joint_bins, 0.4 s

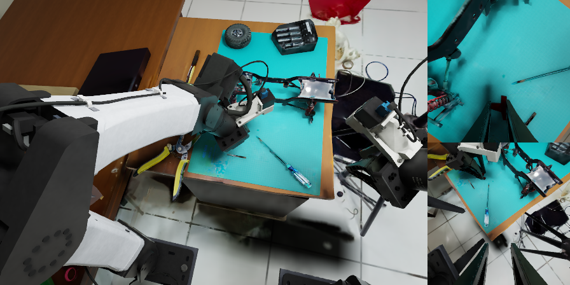R joints -19 71 52 -62 -31 -69, 237 -179 128, 31 45 -84, 81 -59 -2, 36. L joints -19 96 48 -22 14 32, 311 43 14, 25 -33 -91, -80 -60 0, 24. Camera 62 -2 559, 36 17 -92, 21 -97 -10

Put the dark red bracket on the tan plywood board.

128 128 128 128 128 128 98 127 125 131 123 128 127 51
